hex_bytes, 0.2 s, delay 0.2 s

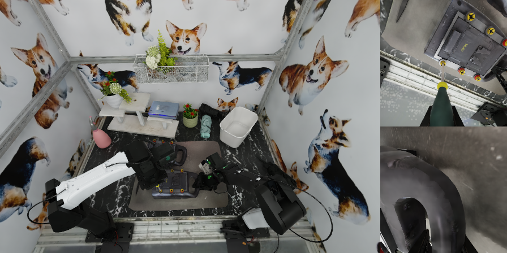R 26 841 312, -66 75 -4, 75 66 2, 32. L -145 670 262, 2 100 4, 87 -4 48, 19. Camera 880, -1 76 65, 100 1 0

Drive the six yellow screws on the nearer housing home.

800800800800800800FFF8037FC801813807CFAFFC
